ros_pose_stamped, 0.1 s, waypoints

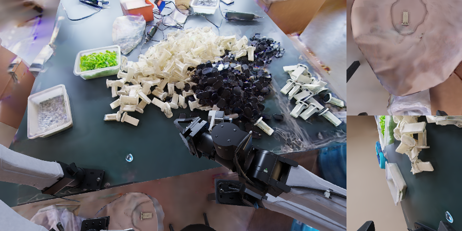R 156 -73 179, 56 73 -39, -27 -28 -92, 59. L -157 147 28, 2 1 -100, -98 -18 -2, 59. Camera -42 -83 622, 48 8 -87, 9 -100 -4
right_pose: {position: {x: 0.1561, y: -0.0726, z: 0.1787}, orientation: {x: -0.781, y: 0.286, z: -0.167, w: 0.529}}
right_gripper: {position: 0.0587}
left_pose: {position: {x: -0.1569, y: 0.1470, z: 0.0281}, orientation: {x: -0.767, y: 0.642, z: -0.002, w: 0.009}}
left_gripper: {position: 0.0590}

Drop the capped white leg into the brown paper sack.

finished: true
